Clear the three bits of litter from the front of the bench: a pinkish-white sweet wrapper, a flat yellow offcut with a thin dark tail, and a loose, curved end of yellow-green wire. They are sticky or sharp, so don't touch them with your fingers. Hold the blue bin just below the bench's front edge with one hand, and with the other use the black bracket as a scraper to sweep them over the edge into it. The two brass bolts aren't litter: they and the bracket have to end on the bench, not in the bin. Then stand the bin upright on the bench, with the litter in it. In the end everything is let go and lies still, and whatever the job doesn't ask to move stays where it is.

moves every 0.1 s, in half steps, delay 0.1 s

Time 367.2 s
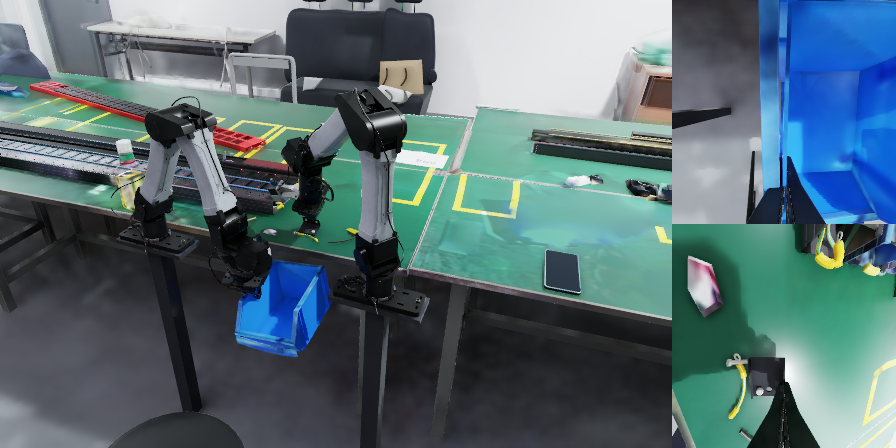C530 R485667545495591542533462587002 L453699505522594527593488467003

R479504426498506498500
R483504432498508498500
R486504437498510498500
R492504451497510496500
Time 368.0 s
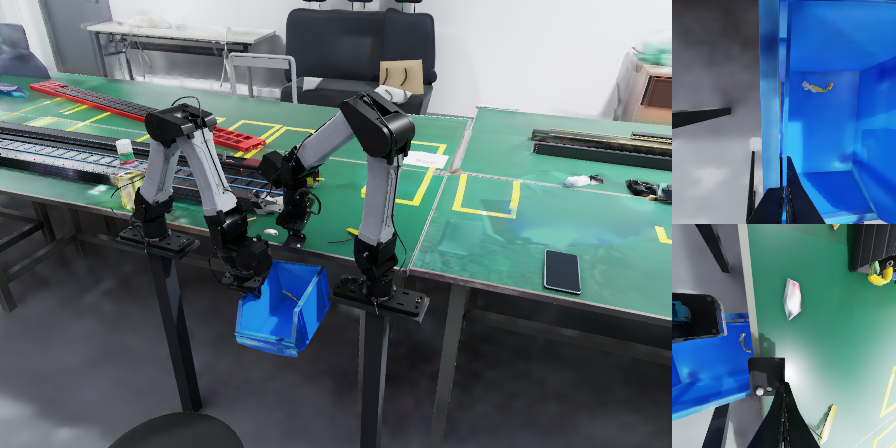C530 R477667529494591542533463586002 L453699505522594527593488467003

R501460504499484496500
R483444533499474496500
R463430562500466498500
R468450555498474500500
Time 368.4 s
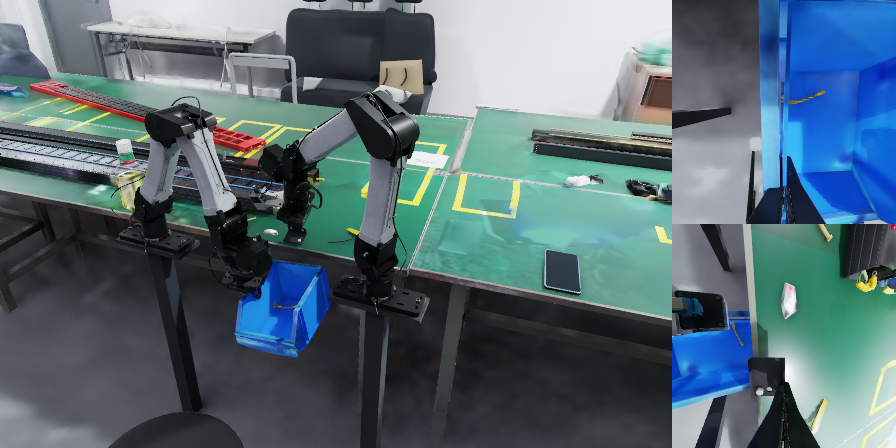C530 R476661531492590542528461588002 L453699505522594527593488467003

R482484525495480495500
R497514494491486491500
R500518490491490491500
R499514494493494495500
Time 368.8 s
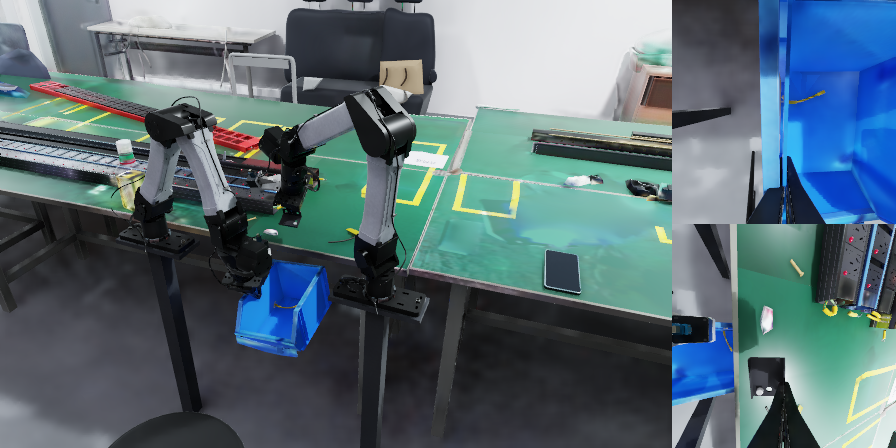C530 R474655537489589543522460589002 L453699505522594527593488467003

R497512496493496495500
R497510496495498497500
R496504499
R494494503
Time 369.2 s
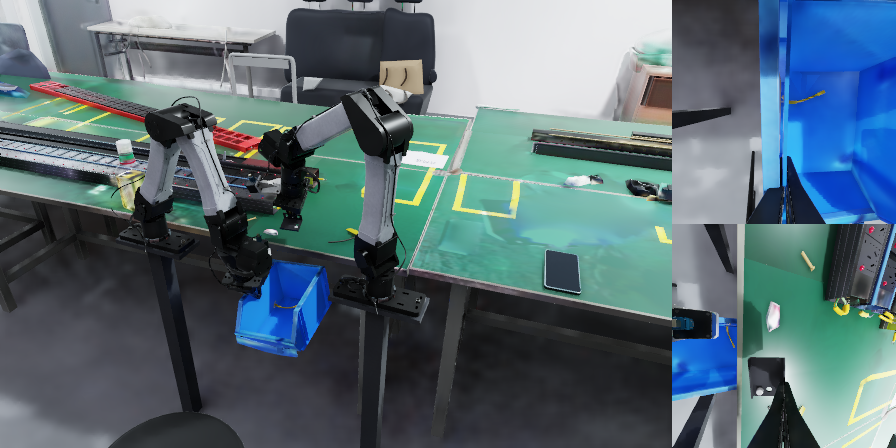C530 R474657536490591540520462590002 L453699505522594527593488467003

R497494505
R496496503
hold
hold
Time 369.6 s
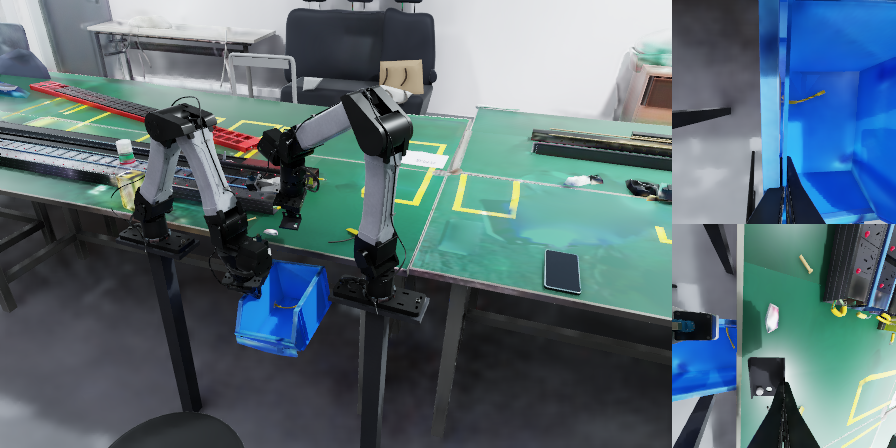C530 R474657536490591540520462590002 L453699505522594527593488467003

R489502524 L485500506
R479506546498500500500 L469500511
R466508568498498498500 L456502517
R463508578 L450504518
R468506570498498500500 L457504513
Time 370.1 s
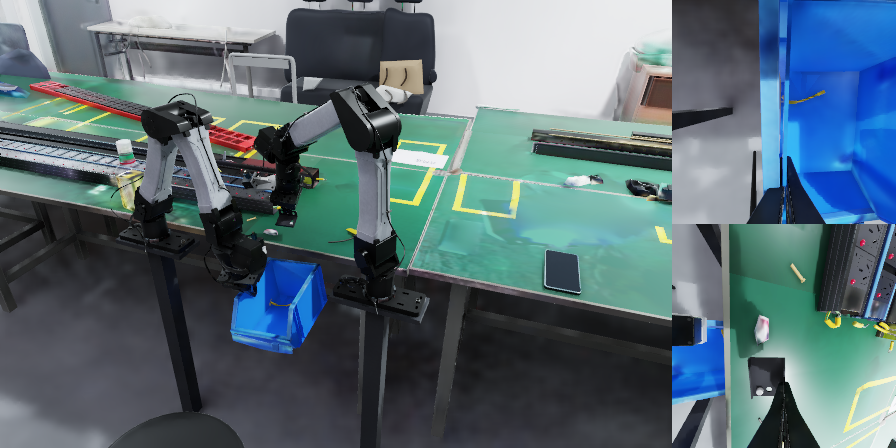C530 R470658543491592539519463591002 L449698507522594527594487467003

R470508567 L459504512
R468510570498498498500 L457502513
R475512559 L461502512
R483528537 L462504514
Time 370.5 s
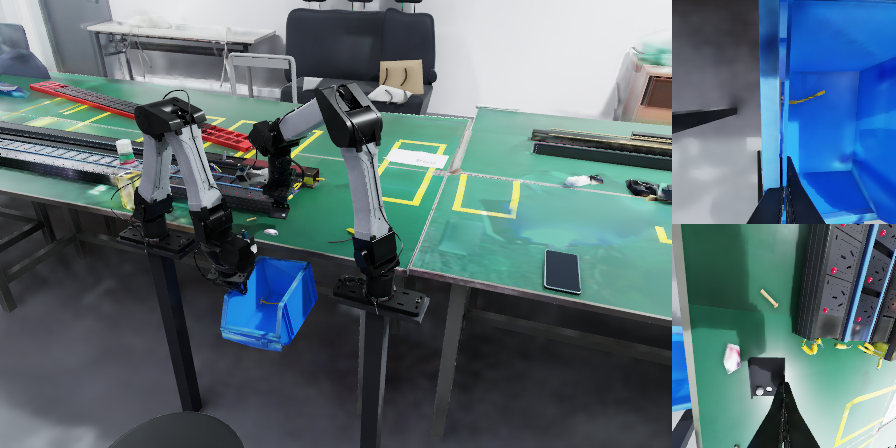C530 R463659556490592539519463591002 L442698509522594527593487467003

R495542517 L462504514
R499552506 L469504511
R499554504 L479504507
R499536492498500502500 L490504503
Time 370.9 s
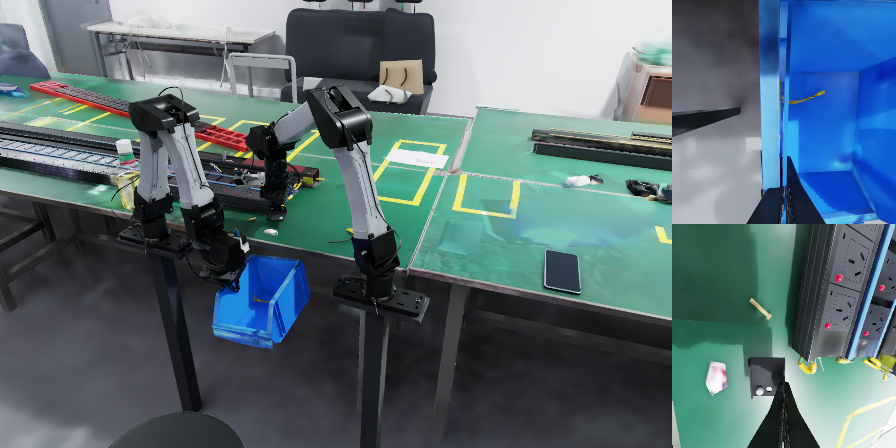C530 R461664559492592538518464592002 L438698511523594527593487467003

R499520480 L492506503
R493510465 L491506505
R490508451 L491506505
R488504437498500502500 L493504505
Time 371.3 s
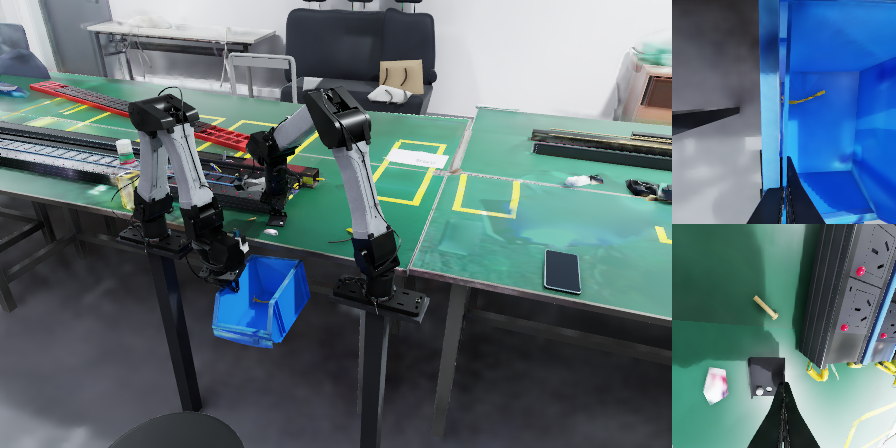C530 R461667557491592537518465592002 L438698510523594526593486467003

R491504431 L495504505
R496504432494504501499 L497502505
R500504435494506501499 L497502505
R499504429494506499499 L497502505
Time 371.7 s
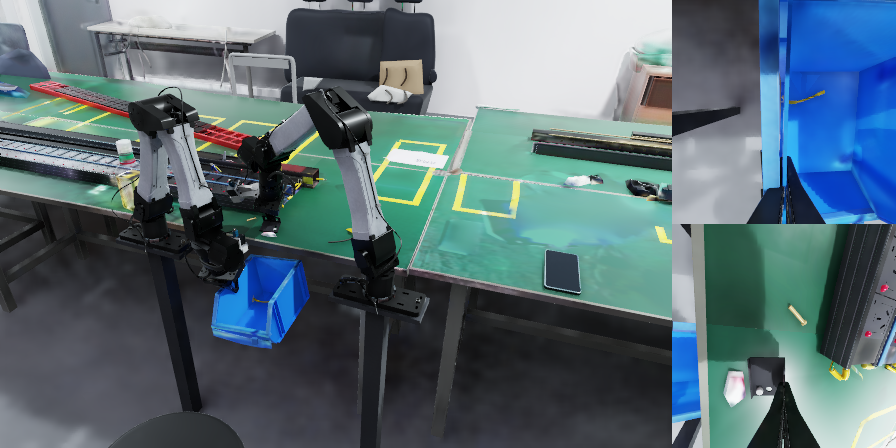C530 R458667549490592537516465592002 L437698511523594526593486467003

R500504423494506499500 L497502505
R501504427494506499500 L497502505
R506504434494506499500 L497502505
R511502456494506499500 L496502503
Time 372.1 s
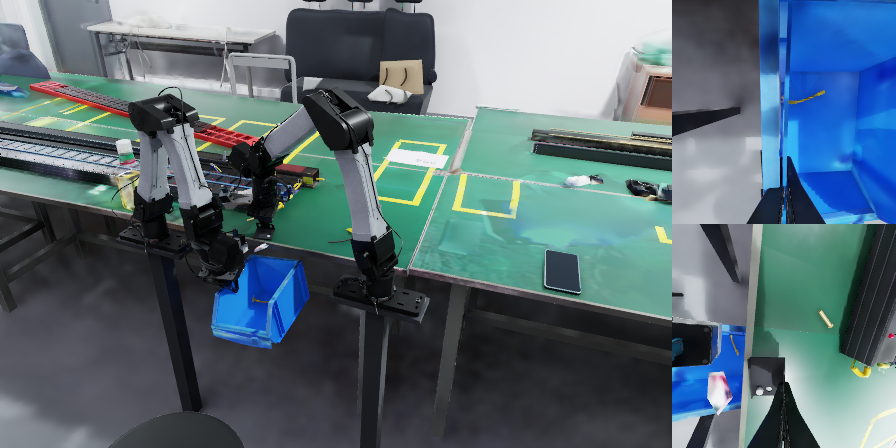C530 R455667540489593536516466593002 L437698511523594526593486467003

R516500471496506499500 L497502505
R522470483496506499500 L498502502
R524440488
R550436498500512502500
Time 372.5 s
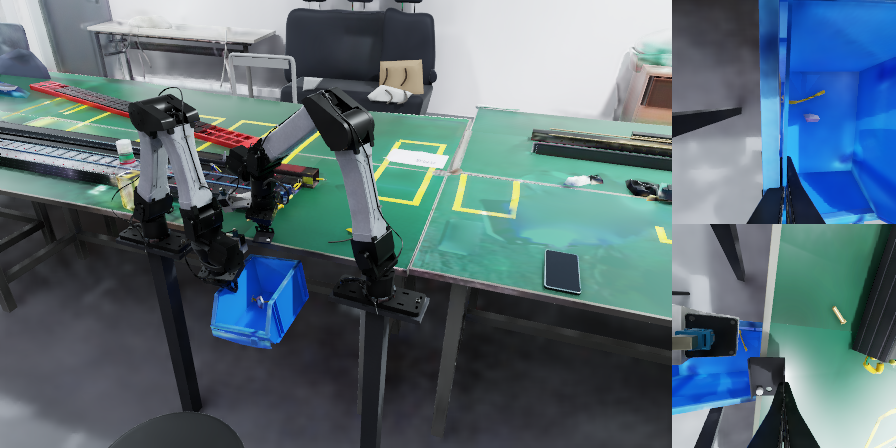C530 R456667536491594534516468593002 L437698511522594527594487467003

R568442510503520504500
R587464513502526502500
R601490509497528496500 L516500496
R604502506497528494500 L529500490
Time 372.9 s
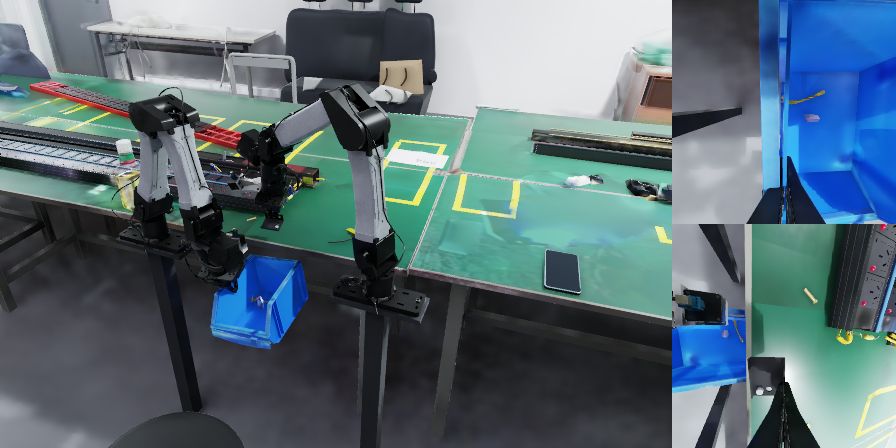C530 R464659538491593536525467591002 L437699511522594527594488467003

R602502509499528496500 L540498484
R601496511502528498500 L554496480
R599494511502528500500 L556494481
R595494512504526497500 L552496484
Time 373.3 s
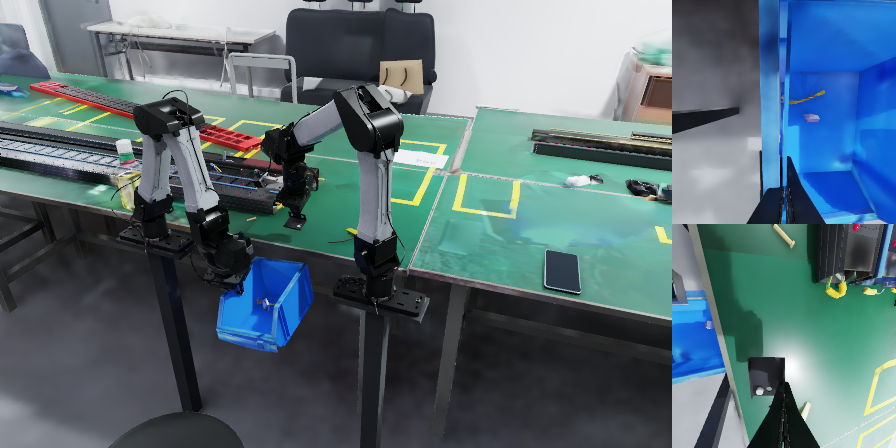C530 R479659540497594535537468587002 L442699509522594527594488467003

R597498509502526498500 L550496484
R597498509502524498500 L550498484
R597498509502524498500 L550498484
R594498508502522498500 L552496484
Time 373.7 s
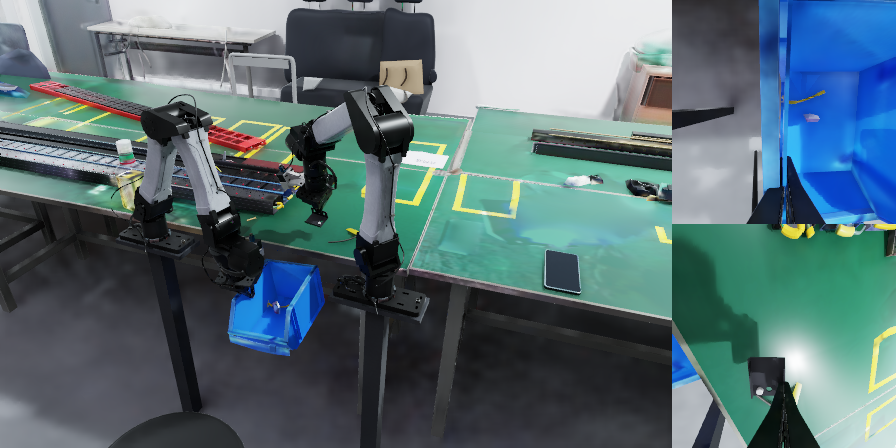C530 R494658543503593536550468580002 L449699506522594527594488467003

R590498508502520498500 L552496484
R588500507502520498500 L552496484
R588500507502520498500 L548496485
R588500507502520498500 L544496485
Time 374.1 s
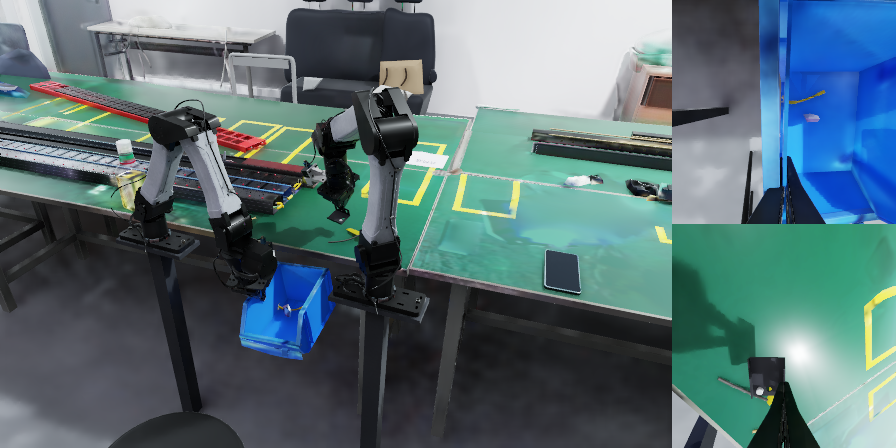C530 R509658546509593535561467572002 L457700503522594527594488467003

R586500509504518499500 L543494487
R585502511504520499500 L531494491
R583506512504520499500 L521494495
R566506510504516499500 L512496498
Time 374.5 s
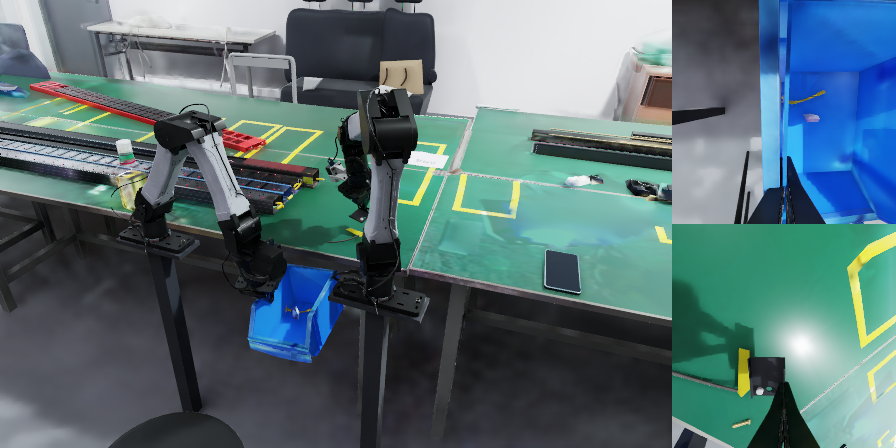C530 R524658548515593534570466563002 L461700502522594527594488467003

R539528506504508499500 L510496498
R518550501 L512496498
R505566495 L514496496
R499568494 L514496496
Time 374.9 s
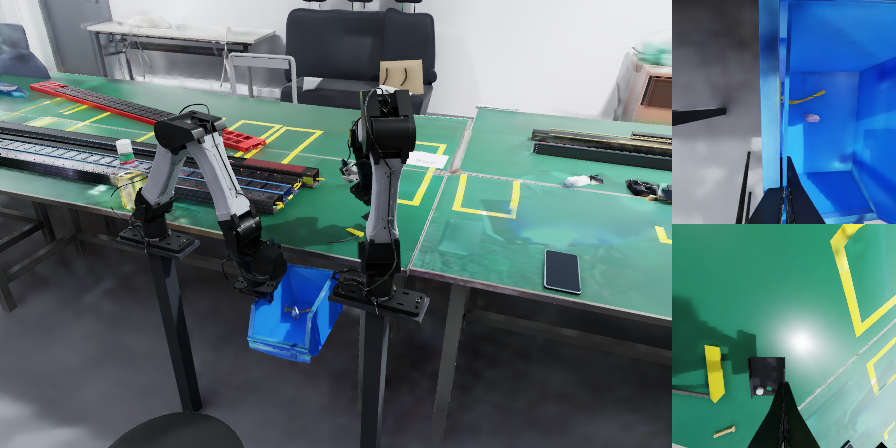C530 R531662549518593534573465559002 L461700502521594528594489466003

R491538495 L512496496
R483514495 L506498497
R471504480
R458504466500502502500
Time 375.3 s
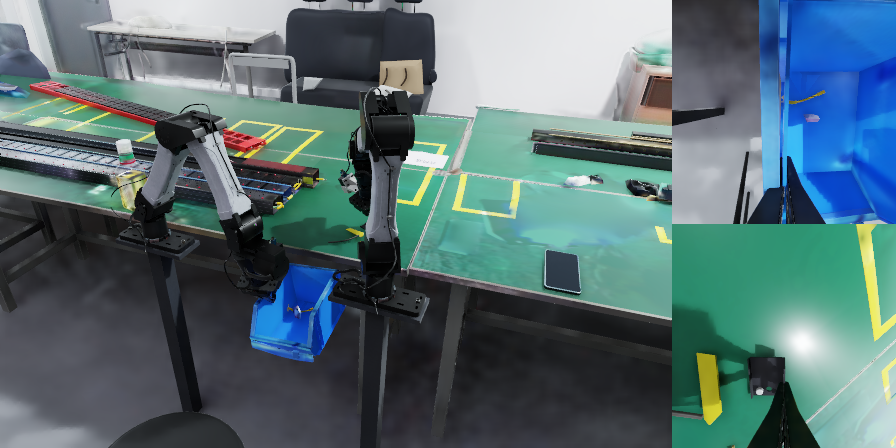C530 R530667548517592534572465560002 L462699502522594527593488467003

R447506447
R442506438496506503500
R438506429496508503500
R442506426496510503500
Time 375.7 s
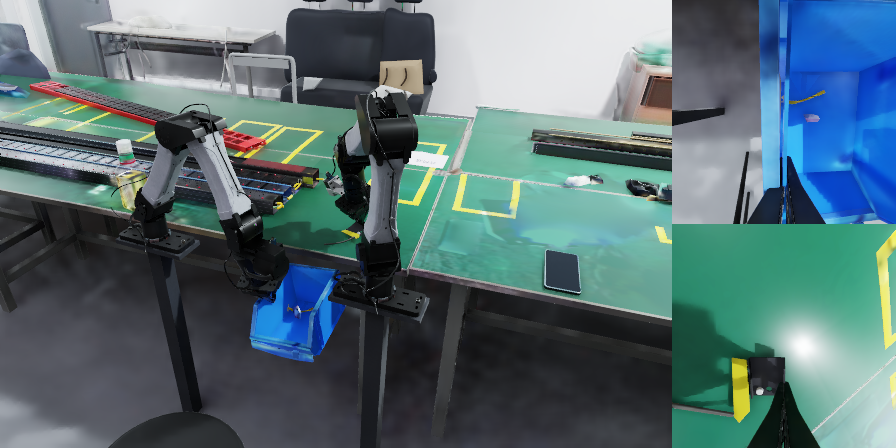C530 R519667543514593535570466562002 L462699502522594527593488466003

R446506427496514501500
R449504429498514500500
R453504432498516498500
R457504434498516498500
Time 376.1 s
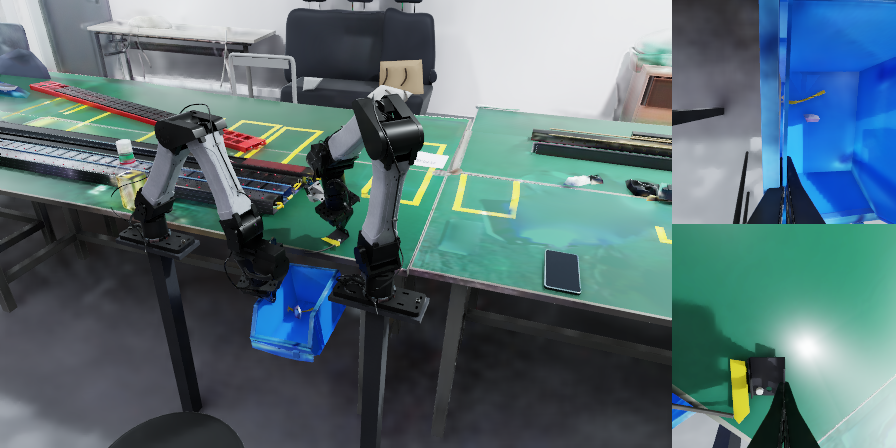C530 R506667534511593534570468564002 L463699502522594527593488467003

R467504442498516498500
R472502450500516498500
R477502455500514498500
R476502459500514498500
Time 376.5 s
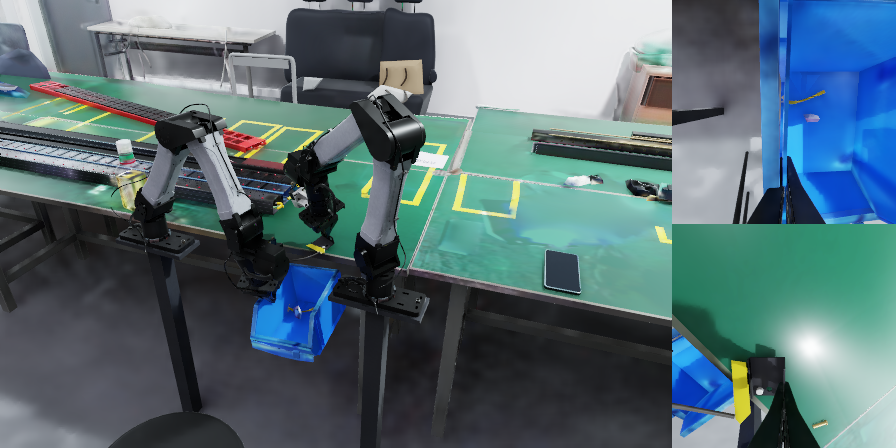C530 R497668526511594533571470563002 L463699502522594527593488467003

R481502467500512498500
R484502472500512498500
R495498483501510496500
R505496491501510496500
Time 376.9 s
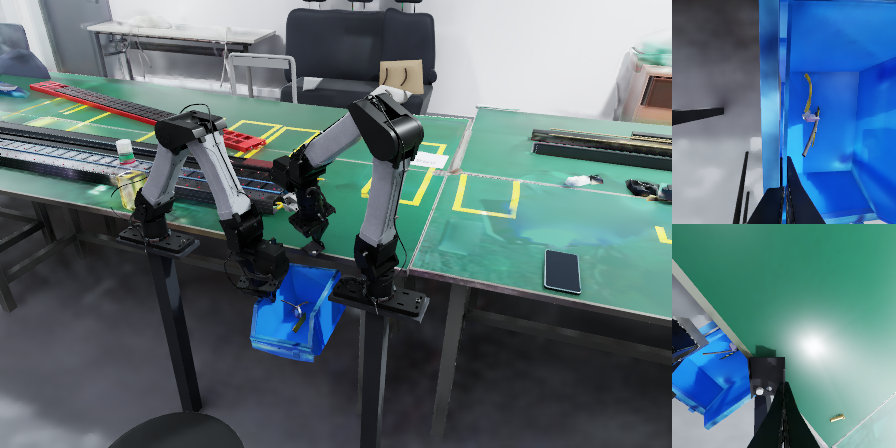C530 R491668521510594532572471562002 L463699502522594527593488467003

R512476498501508496500
R514460502501506496500
R515450504503506495500
R516458502504504497500
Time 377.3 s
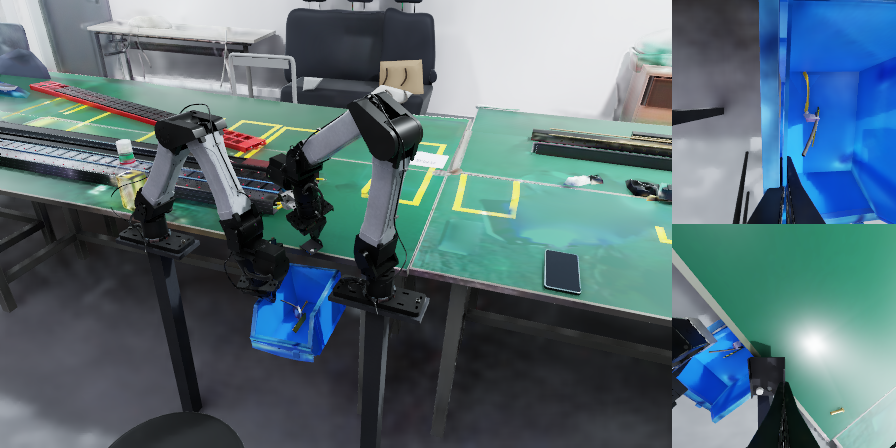C530 R490665520511594531573471562002 L463699502522594527593488467003

R524464500503504495500
R528472500501504494500
R527472504501504496500
R523472505
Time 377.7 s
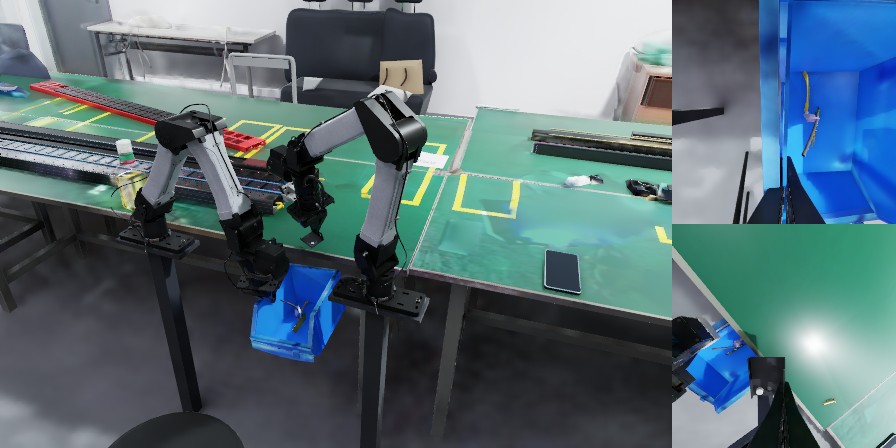C530 R491661521511594531574471561002 L463699502522594527593488467003

R521474505
R519474505
R519474505
R517478504
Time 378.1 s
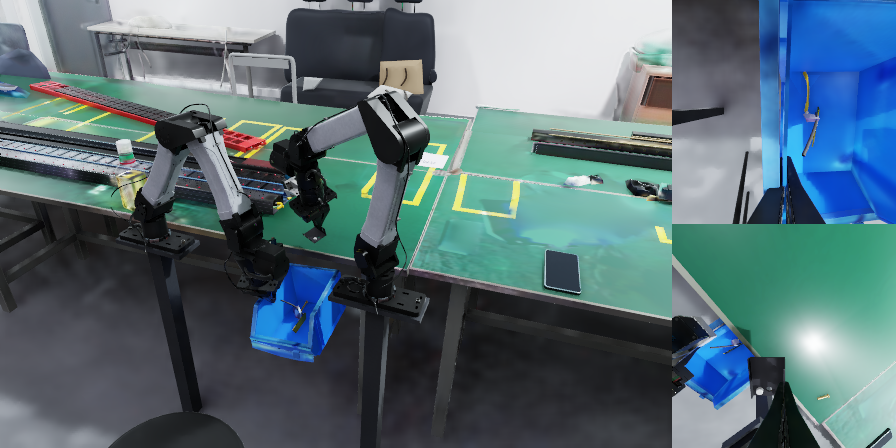C530 R493658522512594531575471560002 L463699502522594527593488467003

R514484500
R512490498
R512490498
R510492500
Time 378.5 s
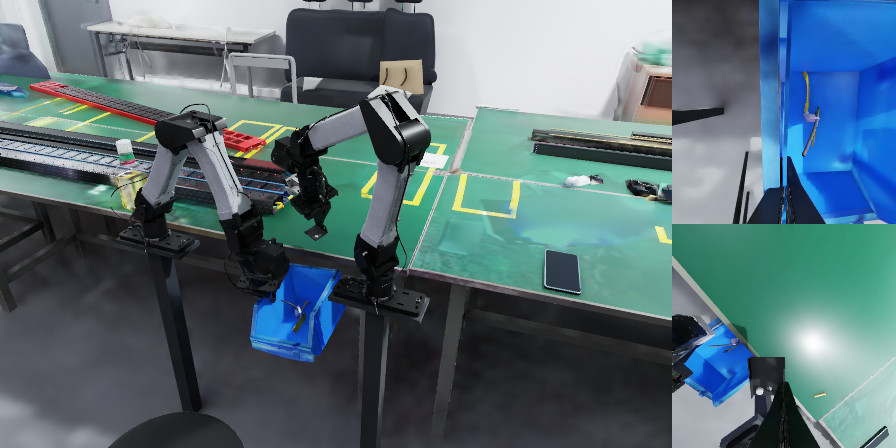C530 R494657522512594531574471560002 L463699502522594527593488467003

R510490500
R508492501
R506496501
R504498501
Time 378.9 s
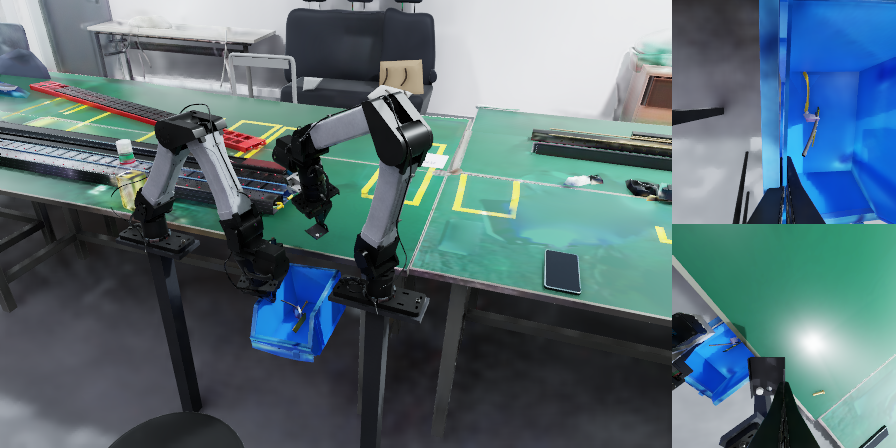C530 R494656522512594531574471560002 L463699502522594527593488467003

R504500501
hold
hold
hold
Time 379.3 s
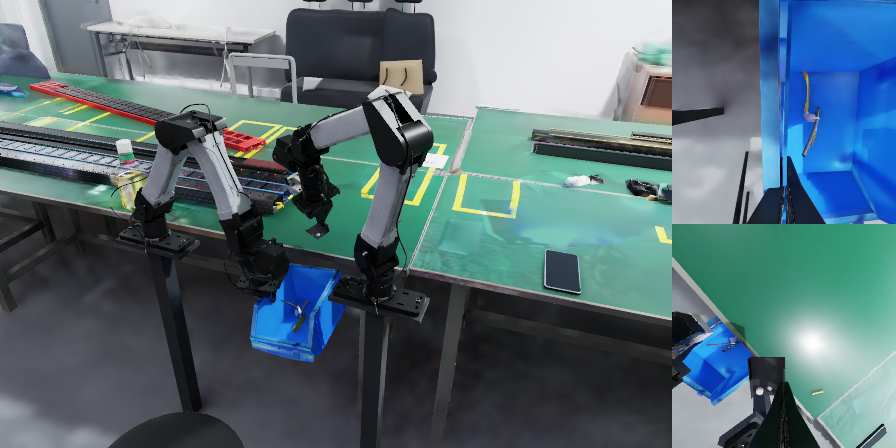C530 R495655522512594532574470560002 L463699502522594527593488467003

hold
hold
R522502509498500502500 L485502480
R543504516497500505500 L470504462
R564506523493498509500 L460498453
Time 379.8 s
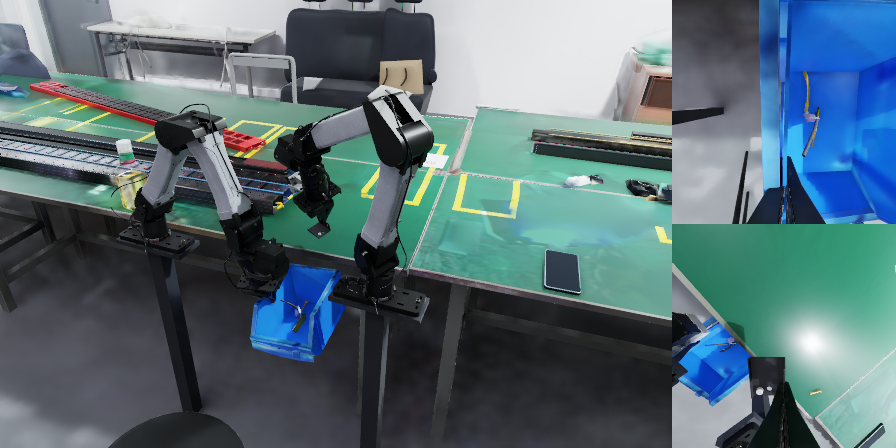C530 R496655522513594532574469559002 L463699502522594527593488467003

R570514520488494512500 L454492452
R564516523488490514500 L458488462
R558518521488486516500 L469458482500492502498
R554518522489482518500 L479430497500492502498
